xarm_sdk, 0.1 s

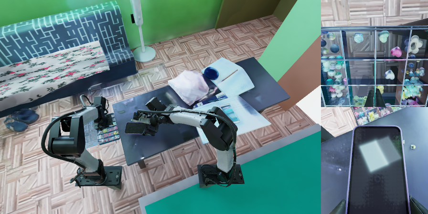R 246 87 61, 0 60 -80, 100 -7 -5, 73. L 288 326 2, 16 7 -98, 30 -95 -2, 1. Camera -140 1 926, 51 0 -86, -1 -100 0
right.set_servo_cartesian([246.1, 86.7, 61.0, -176.3, -36.6, 83.7])
right.set_gripper_position(679)
left.set_servo_cartesian([288.3, 325.7, 1.5, -178.7, -9.9, 17.4])
left.set_gripper_position(14)

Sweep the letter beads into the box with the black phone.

right.set_servo_cartesian([229.6, 102.7, 78.2, -177.4, -42.6, 92.5])
right.set_gripper_position(299)
left.set_servo_cartesian([288.4, 325.6, 1.5, -178.7, -9.9, 17.5])
left.set_gripper_position(0)
